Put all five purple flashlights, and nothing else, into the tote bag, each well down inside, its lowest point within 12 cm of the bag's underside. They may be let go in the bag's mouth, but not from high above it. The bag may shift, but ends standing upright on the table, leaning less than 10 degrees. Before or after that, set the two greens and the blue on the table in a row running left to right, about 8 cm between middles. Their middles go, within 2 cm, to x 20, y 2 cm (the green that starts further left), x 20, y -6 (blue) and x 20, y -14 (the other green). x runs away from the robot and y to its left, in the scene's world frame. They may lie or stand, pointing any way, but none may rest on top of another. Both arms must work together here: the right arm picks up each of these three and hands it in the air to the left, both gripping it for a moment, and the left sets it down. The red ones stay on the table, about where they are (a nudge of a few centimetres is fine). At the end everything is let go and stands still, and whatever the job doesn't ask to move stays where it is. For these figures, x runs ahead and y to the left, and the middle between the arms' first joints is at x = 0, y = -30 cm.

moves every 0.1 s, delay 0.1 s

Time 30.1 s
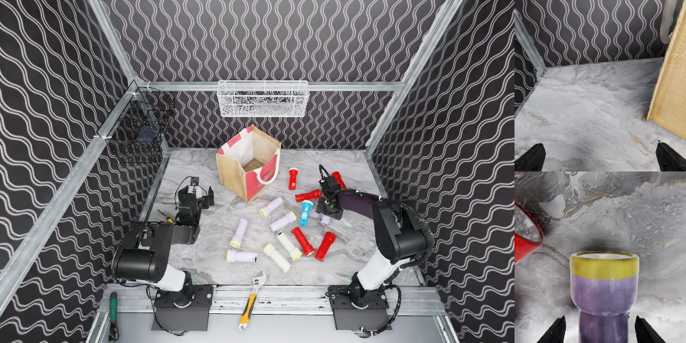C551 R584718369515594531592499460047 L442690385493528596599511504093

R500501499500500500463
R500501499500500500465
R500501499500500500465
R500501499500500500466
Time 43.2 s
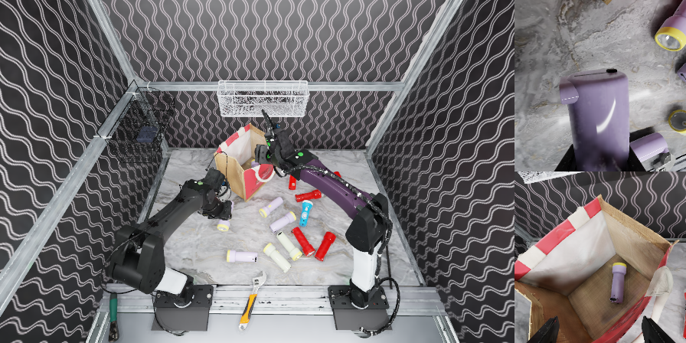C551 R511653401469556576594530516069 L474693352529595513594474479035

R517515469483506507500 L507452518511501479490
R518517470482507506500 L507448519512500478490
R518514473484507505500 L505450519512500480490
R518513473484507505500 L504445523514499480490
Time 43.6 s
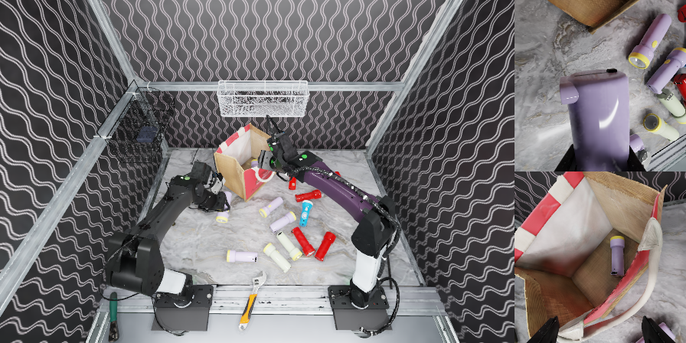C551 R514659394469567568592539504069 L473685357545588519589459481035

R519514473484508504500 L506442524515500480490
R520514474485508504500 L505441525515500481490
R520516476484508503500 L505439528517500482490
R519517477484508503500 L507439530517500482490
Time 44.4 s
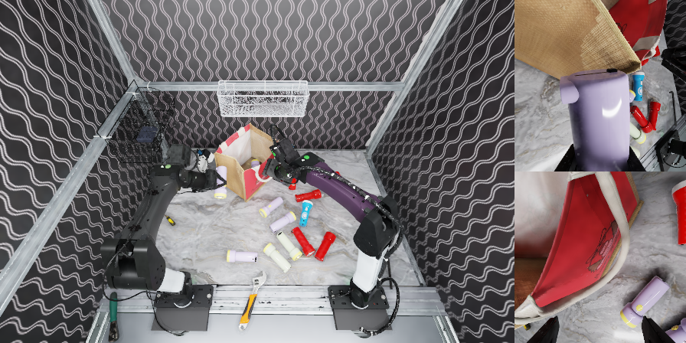C551 R519669385471580552588544480069 L472662370563568536577441476035

R516526481484509499500 L507444535517500489490
R514524484486507498500 L506450530516500490490
R513528485485507497500 L507451530517501492490
R513532485484508497500 L509452532517502494490
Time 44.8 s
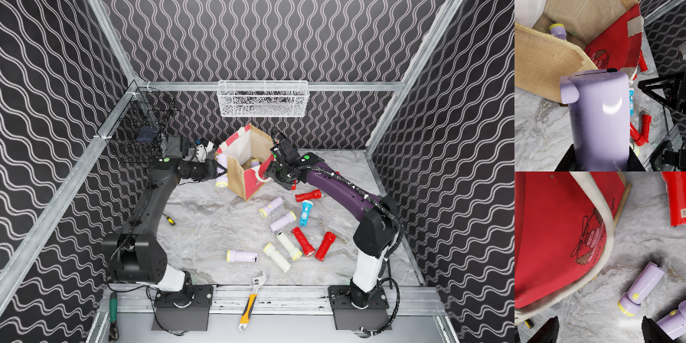C551 R521673382473585546585544470069 L473654378567561542574439472035

R513534484483509497500 L511447539520502495490
R512525486486507497500 L511453531518502495490
R512526486486508497500 L514456530519504498490
R511527487485509497500 L518458533519505501490
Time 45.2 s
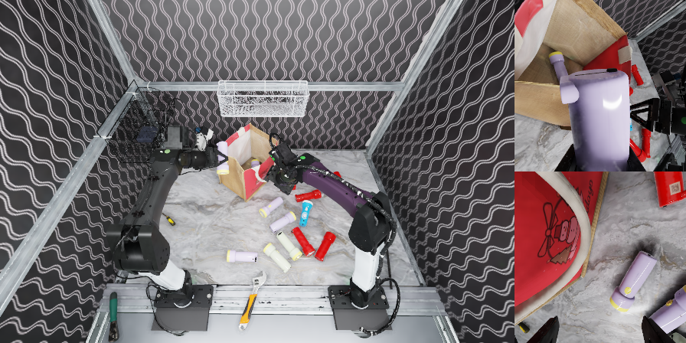C551 R522681380476590537582539459069 L474647387568556548573440466035

R511529487484510497500 L520457540522506503490
R511532488482512496500 L521464544524507507490
R510532488481514496500 L521471544524508510490
R509525489484512497500 L517475536522507510490
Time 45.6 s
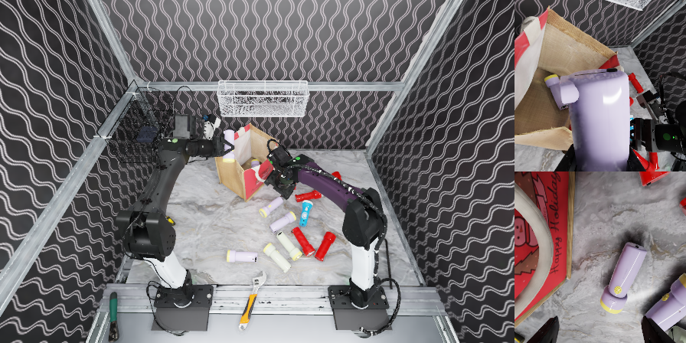C551 R523690379480594526578531446069 L481642398569552550572448455035

R509525488483513497500 L519484533521508511490
R509526488482514496500 L519491531521509513490
R508520490485512496500 L517490527519507511490
R509518489487510496500 L518498526518508512490
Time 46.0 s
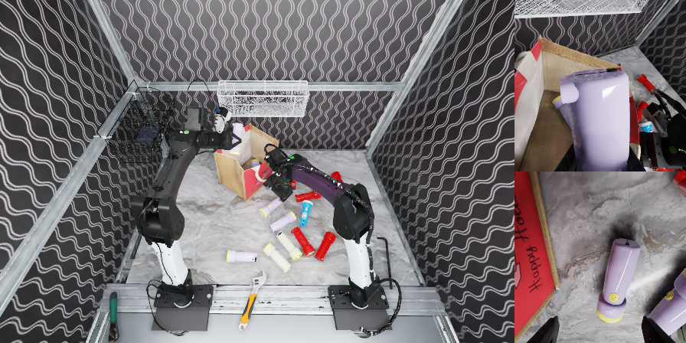C551 R522698379483597516571523433069 L487643408567554551573463443035

R510513486488508495500 L518503525517509513490
R509508488490507496500 L518501526518509512490
R509505490493504496500 L518506523516509511490
R511504489494503496500 L515507519515508509490
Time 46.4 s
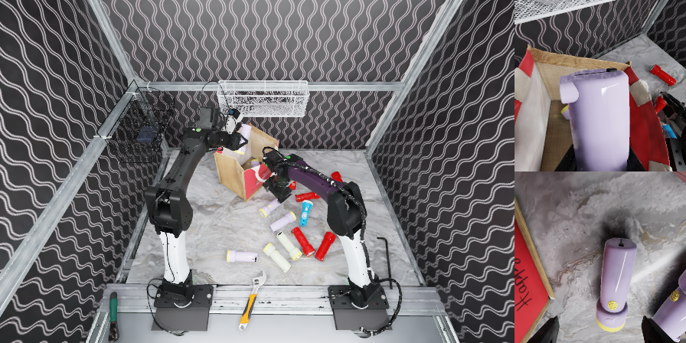C551 R522702379485598510566517427069 L493651415565558549571477434035

R511502489495502496500 L513502518515507508490
R510502489495501496500 L512497518515506506490
R510502489495501496500 L512492518515505504490
R511502490495500496500 L510485516514504502490
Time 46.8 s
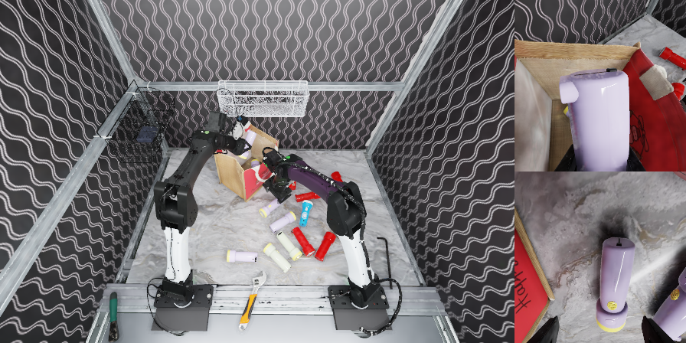C551 R522702379485598509564517425069 L495660417563562547568485428035

R509502491496500497500 L509483515514503501490
R507501494497500498500 L508481514513503500490
R504501496 L508482514513502500490
R502500497 L509485514511502500490
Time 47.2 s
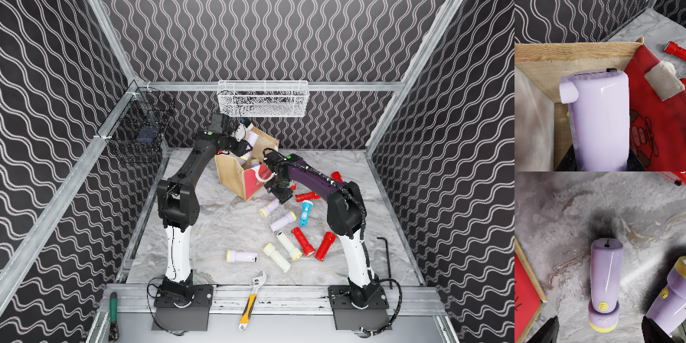C551 R524702377488599506564513424069 L497663418562563547566491426035

R501500498 L509488513511502500490
L509489513510503500490
L507486512510502500490
L506484511509502499490
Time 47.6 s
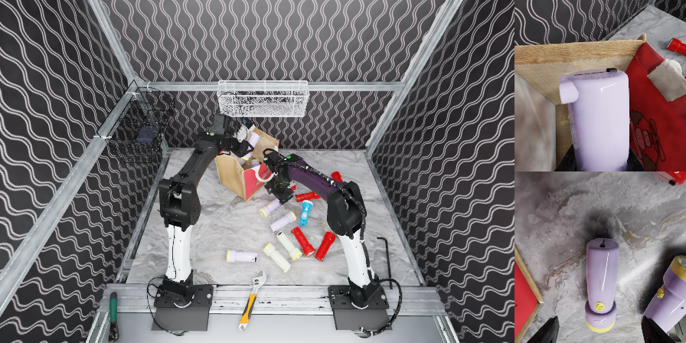C551 R524703376488599505564512424069 L498665419561563547565494424035

L506481510509501498490
R499498501 L506478510509501498490
R499498501 L506478510510501498490
R499498501 L506477509510501498490
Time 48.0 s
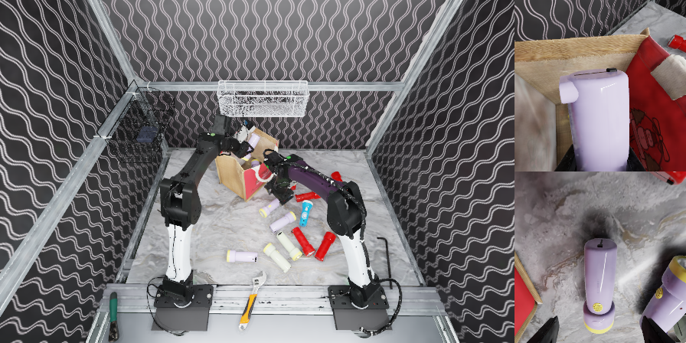C551 R525703376489599505564511424069 L498666420561564547565494424035

R499498501 L505480508508501498490
R500498501 L503484506506501498490
R500498500 L501489504504500499490
R500498500 L500497501
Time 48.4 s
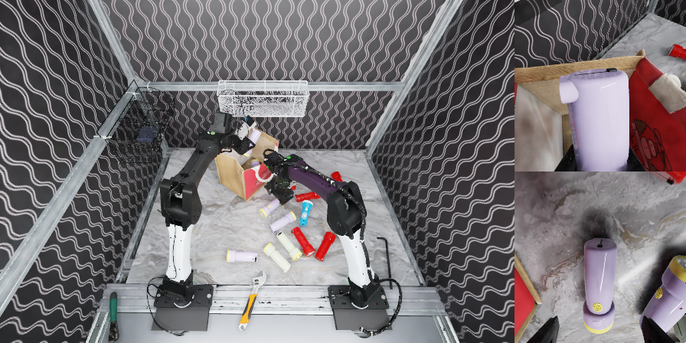C551 R525703376489599505564511424069 L499661422562559551564499423035

R500498500 L500502499
R500497500 L500503498
R500498500 L500503498
R500498500 L499503498
R500498500 L500503498
R500498500 L500503498
R500498500 L500503498
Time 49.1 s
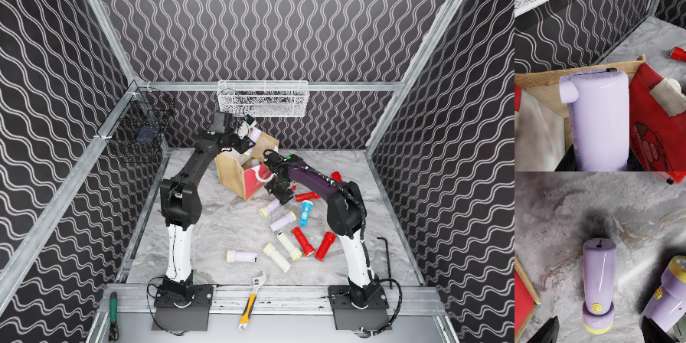C551 R525703376489599505565511424069 L500660422562558552564500423035

R500498501 L499502499
hold
L500498500
L500498500
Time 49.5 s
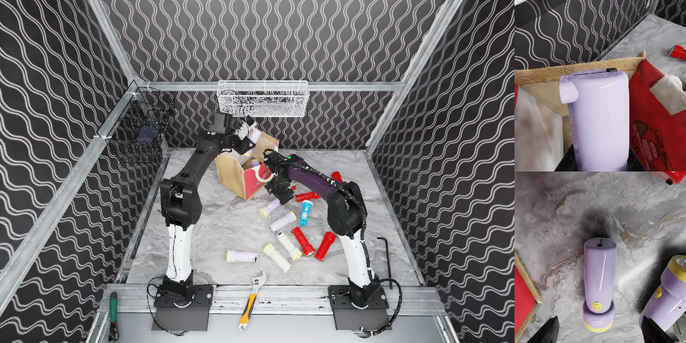C551 R525703376488599505565511424069 L500661422562559551564499423035

R498508501500501500500 L500498500500500499525
R497517502 L499498500500500499525
R496527502500502499500 L500498500500500499522
R495531503
R494532505
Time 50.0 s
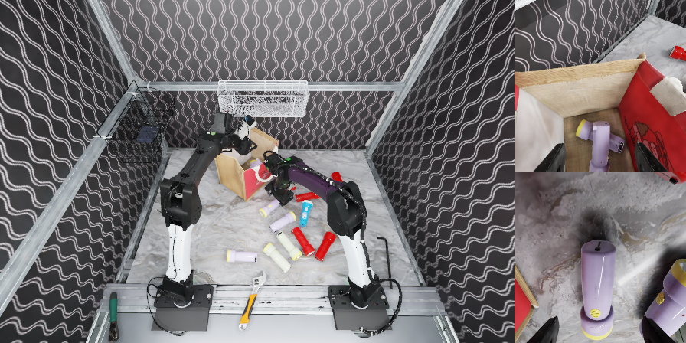C551 R525706376488599505564511424069 L500661422562558552564500423059

R495528505
R496530504
R497532502498502498500
R498533501498502498500
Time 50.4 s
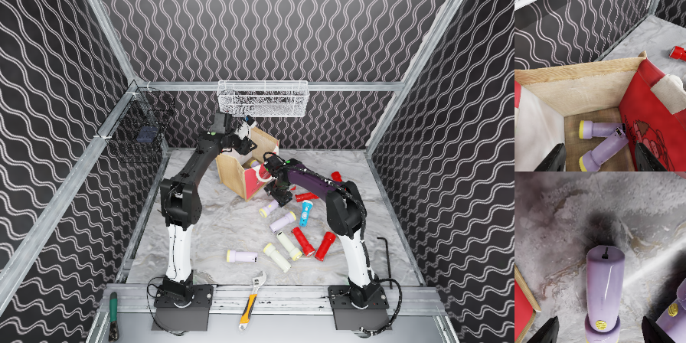C551 R524709377487599507564514424069 L500661422562558552564500423059

R499532500497502497500
R498530500497502497500
R498528501498502498500
R498528500498502498500
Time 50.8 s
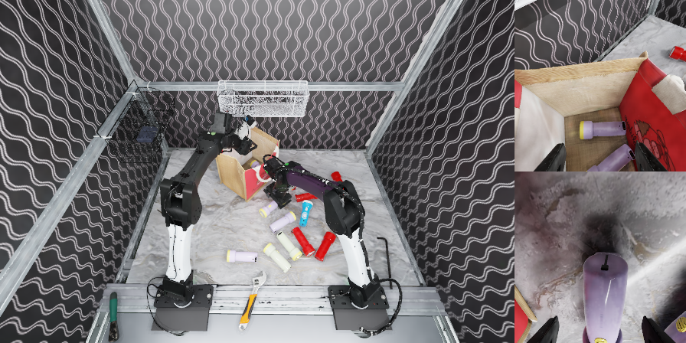C551 R523712378487599507563514424069 L500661422562558552564500423059

R499527499498502497500
R499524499497501497500
R499523499497501497500
R500522498497501497500
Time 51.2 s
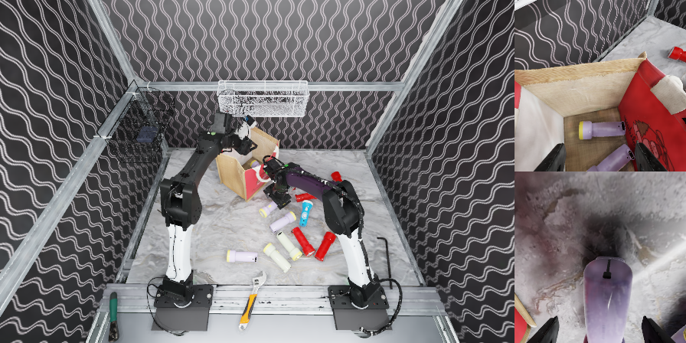C551 R523714378487599508563514424069 L500661422563558552564499423059

R499520498498501497500
R499519499498501497500
R499519498498501497500
R500517498498501497500
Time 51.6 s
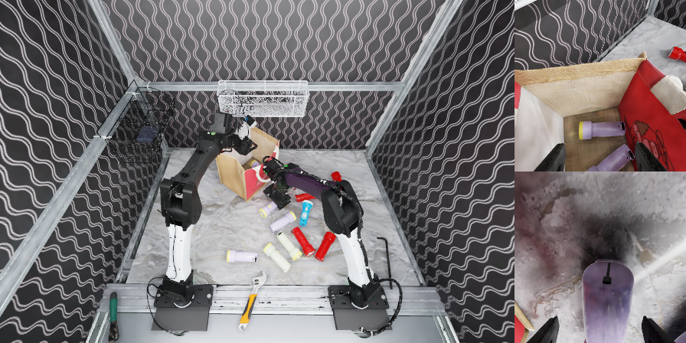C551 R523716378487599507563514423069 L500661422563558551564499423059

R500510499
R499503499
hold
hold
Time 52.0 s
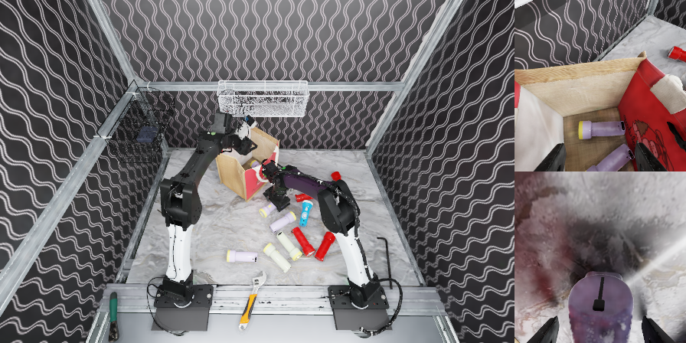C551 R523720378489599505562511423069 L500661422563559551564499423059

hold
hold
hold
R501500500499500500460
R501500500499500500460
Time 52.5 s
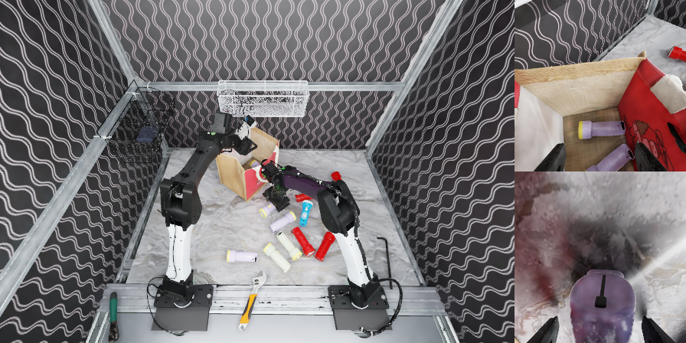C551 R523720377489599506563511423059 L500661422563559551564499423059

R501500500500500500460
R500499500500500501466
R500499500500500501466
R500500500500500500466
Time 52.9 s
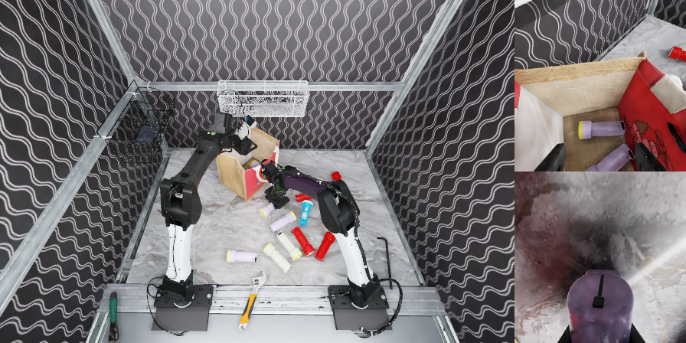C551 R523720377489599506563511423035 L500661422563559551564499423059

L497490497
L494481494
R501496500 L490472483502503503500
R501492500 L488465473504506506500
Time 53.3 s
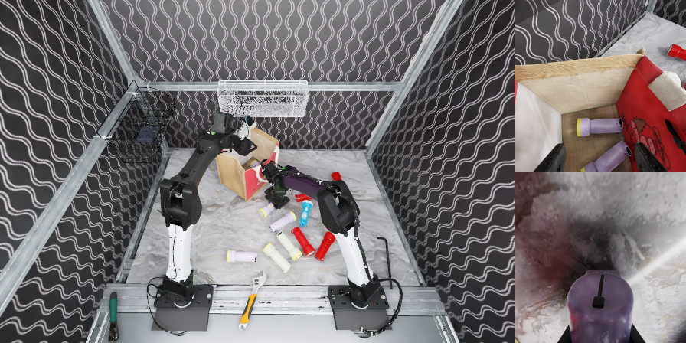C551 R523720377489599506563511423035 L500661421562560550564498423059

R501489500 L484462465506508508500
R500478501 L483470460506509510500
R500467501 L483482457506510511500
R499457503 L484497454503511513500
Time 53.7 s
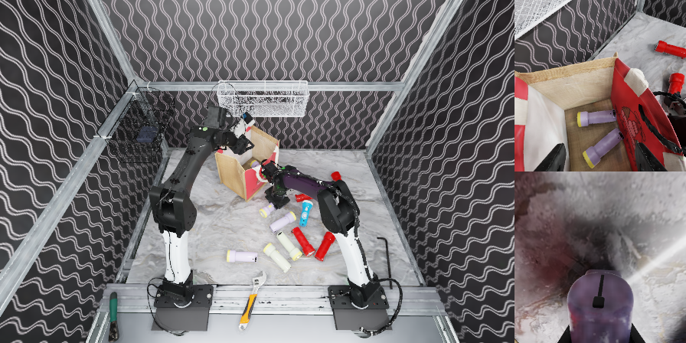C551 R523719377490599505563510423035 L496649410562561549558506419059

R498460504 L487508467501509511500
R498456503505500505490 L489514469500508511518
R498451503508499508490 L489517466500508512518
R496443504512499512490 L488518459500508513509
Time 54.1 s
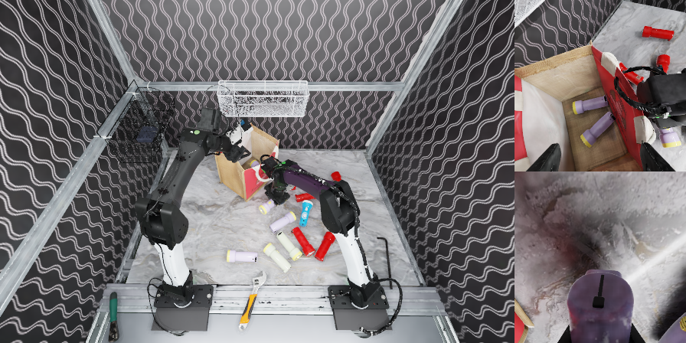C551 R523712378490599505563511423035 L493647398561565545550512414072

R496448504511499511490 L490510468502506511500
R494449505512498512490 L490510468503506512500
R491451508514498512490 L491515467502506513500
R491449507515498513490 L490523461500506514500
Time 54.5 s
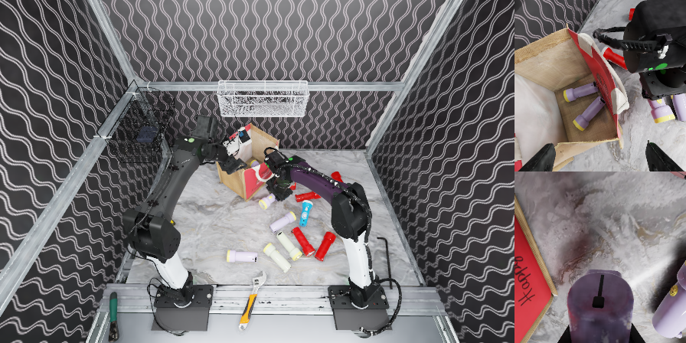C551 R522700378482598514562522424035 L490648386558569542543518411076

R491453508514498512490 L491520470499505512500
R490448510516497512490 L491520471500505512500
R489446512517497512490 L491522470500505513500
R489443511518497512490 L490528462498506514500
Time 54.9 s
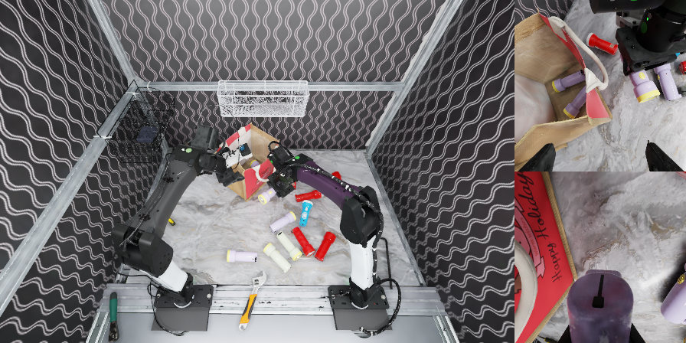C551 R521690379475594523560534427035 L488652375554574539536521409076

R490450510516497510490 L491522471499504512500
R489448510518497510490 L491522472499504512500
R488446511519497509490 L491526471498504513500
R487441512522496509490 L491532465496505514500
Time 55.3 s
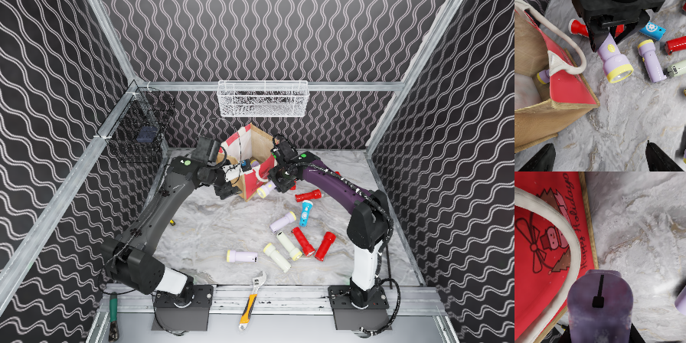C551 R520680381469589533558546432035 L487657363550579536529524407076

R488446511520497508490 L491526473497503512500
R487442512521497507490 L490527474497503512500
R487439514522497507490 L491529472497503513500
R486433516525496507490 L491535466496504514500
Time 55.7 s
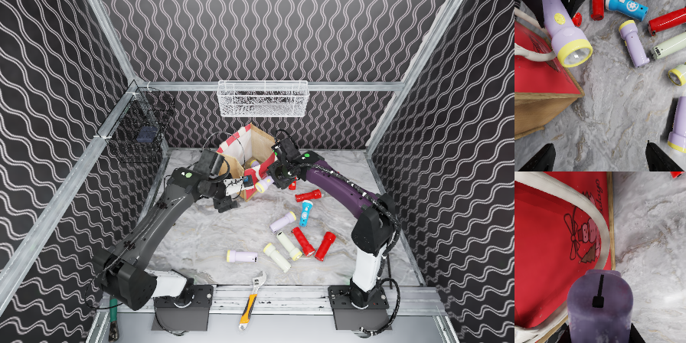C551 R518673383465584542558554439035 L486663353544584531522524405076

R487436515523497507490 L491528474496503512500
R488432515525497507490 L490529476496502512500
R487430515526497506490 L491531476495502513500
R486427516527496505490 L491538469494503514500
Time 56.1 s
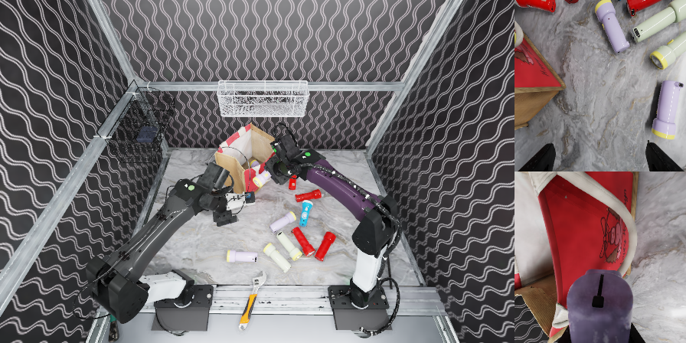C551 R515665386464578551559562449035 L485671343538588526515522404076

R488433514524497505490 L492530476495501512500
R489434515525497504490 L490531477495500512500
R490439515525497502490 L491532477494500512500
R488438516526496501490 L491539472492502514500
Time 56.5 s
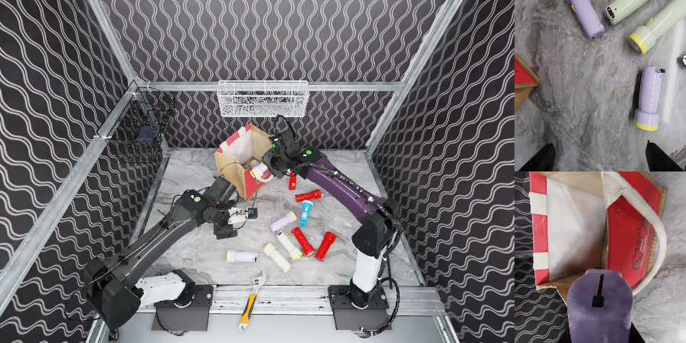C551 R512655389462570561562568460035 L485679334531593520508519402076

R489442514523496503490 L492531479494501512500
R488445516523496501490 L492532480493501512500
R487451517523496499490 L492535480492501513500
R485451519524495497490 L492542475490502515500
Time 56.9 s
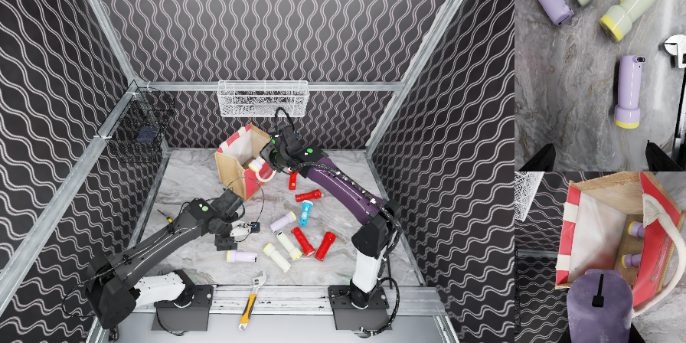C551 R511646392462562569565571473035 L484688326524596513502513401076

R486458515520496499490 L492534482492501513500
R486462517521495497490 L494537488493500511500
R486462518522495495490 L496540492494500510500
R485462519522494495490 L496541492495500510500
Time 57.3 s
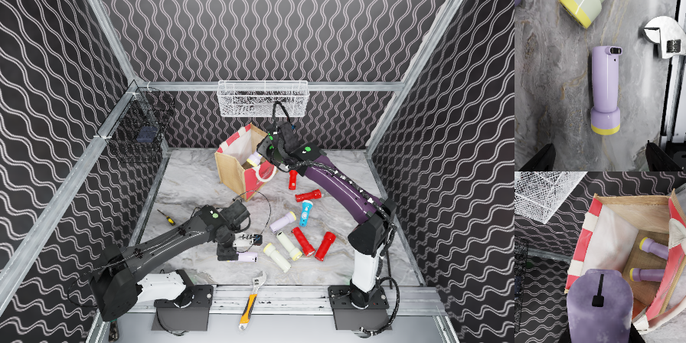C551 R508641395462555574571569486035 L484697319516599504497504400076

R483462521524493493490 L497542495496500508500
R482463522525491490490 L499540500499500505500
R481468524527489488490 L501539504500499504500
R480472524527488486490 L503536505501499503500
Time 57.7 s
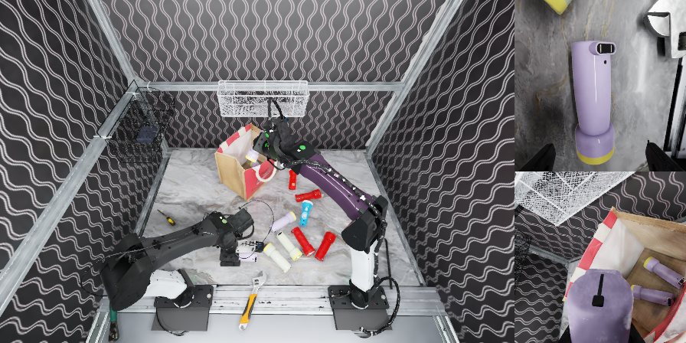C551 R505639401462549578580560501035 L484709317511599499496499400076

R481478524526487485490 L504527507501499503500
R481482525525486484490 L504521507
R482486526525485485490 L500515505501500503500
R481488526524484485490 L497511502500500504500
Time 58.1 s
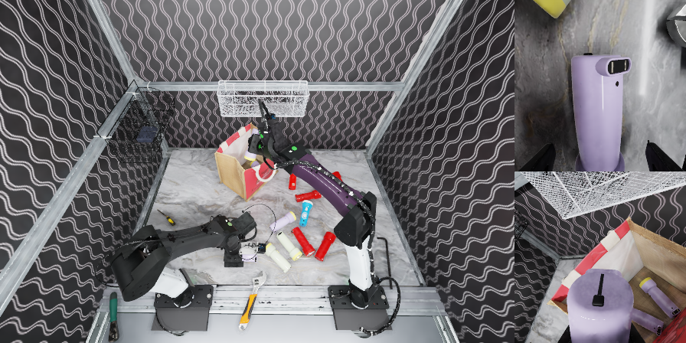C551 R500643407460545580589541520035 L487716319512599500497500400076

R481492526523483486490 L494509499500500505500
R482497527522483486490 L492509498499500505500
R486490521519486492490 L491509497499500506500
R486486518518487494490 L490509497498499506500
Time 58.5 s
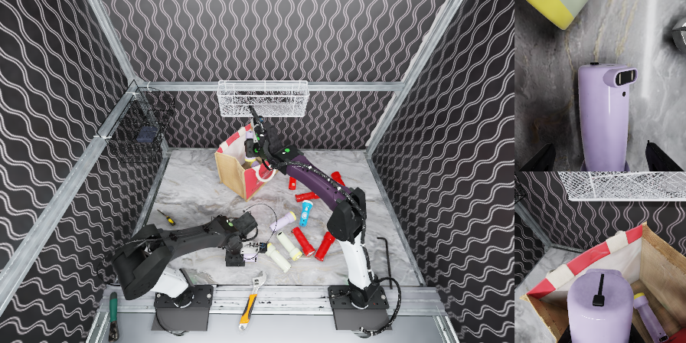C551 R496651413457545578590520538035 L488716319513599501497501400076

R487481516517488497490 L491508497498499506500
R486482516516489498490 L492506497499500504500
R487485516514490499490 L495503498
R489483514513492500490 L497501499
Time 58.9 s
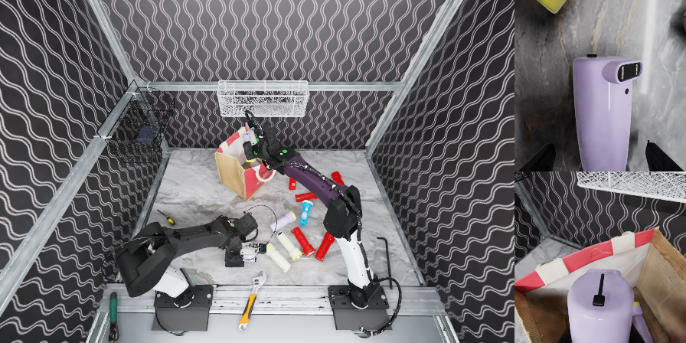C551 R493656416453545576587508548035 L486718319509600500497500400076

R491476511512494502490
R492472511512495504490
R492471511512495505490
R492474512511495504490
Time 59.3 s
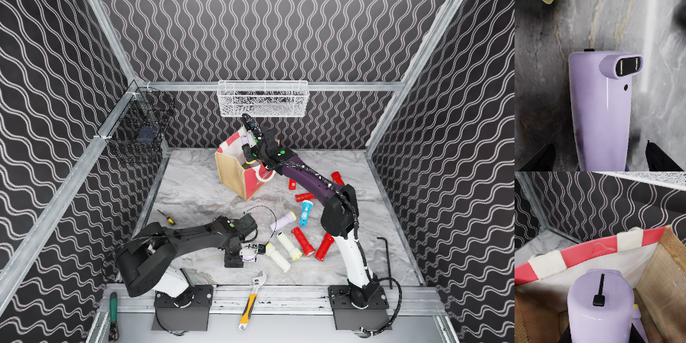C551 R492660417452546575585503553035 L485718319508600500497500400076

R492478512511495504490
R492479512510495503490
R493478510510496504490
R494475510509497505490
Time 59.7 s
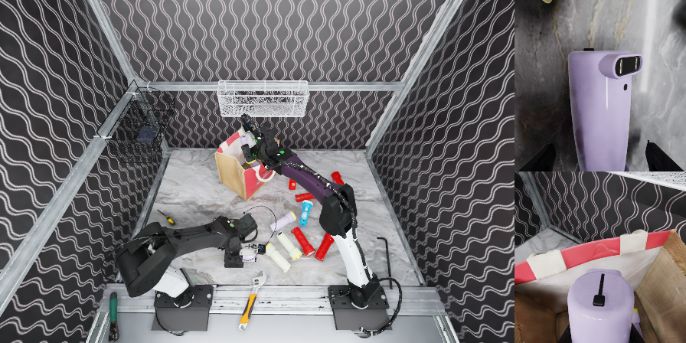C551 R491661418450545574583500556035 L485718319508600500497500400076

R495473508509498506490
R496471508509498506490
R496472508509498506490
R496471508509498507490
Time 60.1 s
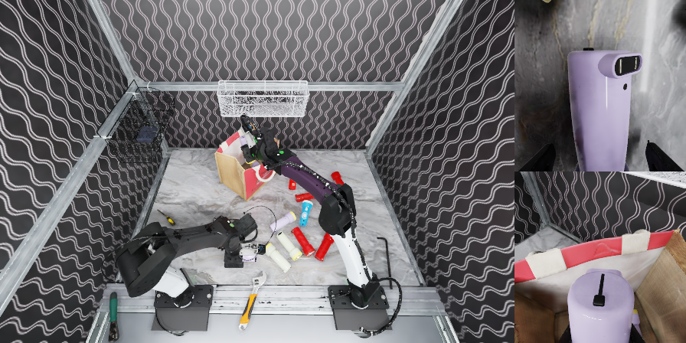C551 R491661419450545574582499557035 L485718319508600500497500400076

R496474507508498506490
R497479506506499505490
R497487503504499503490
R498495501
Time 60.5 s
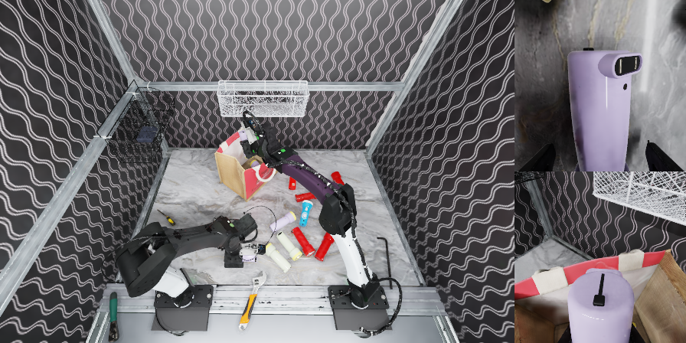C551 R490655421447538576582499558035 L485718319508600500497500400076

R499503500
R500506499
R500506499
R500506499
R500506499
R500506499
R500505499
R500505499
R501505500
R501505500499501499526 L501499500500500500460
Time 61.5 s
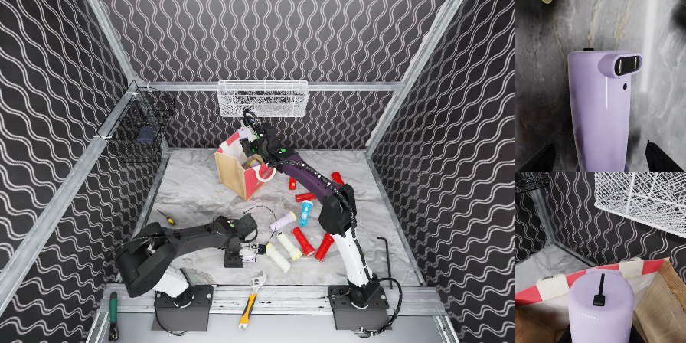C551 R490653421446536576581499558035 L485718319508600500497500400076

R501504500499501500526 L501499500500500500460
R500503500499500500523 L501499500500500500460
R501502500 L500500500500499500462
L499501499500499500466
